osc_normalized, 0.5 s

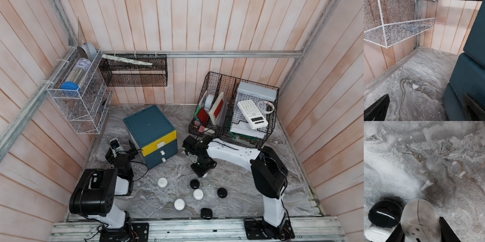R 243 -39 45, -3 -3 -100, 63 -78 0, 43. L 363 370 110, 91 38 -15, 40 -92 7, 97. Camera -111 66 888, 63 -1 -78, -2 -100 0

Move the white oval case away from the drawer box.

[-0.008, -0.087, 0.027, 0.010, 0.003, -0.015, 0.22, 0.000, 0.000, 0.000, 0.000, 0.000, 0.000, -1.00]
